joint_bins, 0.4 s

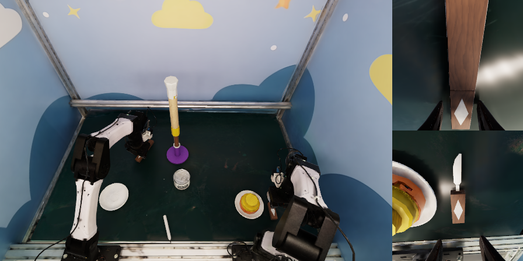R joints -27 78 50 -67 3 -27, 161 -396 81, -11 0 -99, -1 -100 0, 45. L joints -13 134 108 -63 0 11, 435 199 17, -1 0 -100, -41 -91 0, 45. Camera -125 -53 885, 64 -2 -77, -1 -100 2

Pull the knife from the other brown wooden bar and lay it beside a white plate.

128 128 128 128 128 128 119 128 130 131 125 128 128 55
